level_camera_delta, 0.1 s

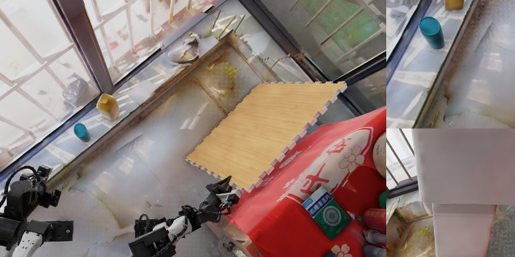R 312 1337 36, 65 11 75, 67 38 -64, 12. L -351 1247 29, 25 78 58, 92 0 -40, 93. Camera 1747, 12 98 17, 99 -12 0

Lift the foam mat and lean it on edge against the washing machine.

R519488481489516482488 L500500500500500500501
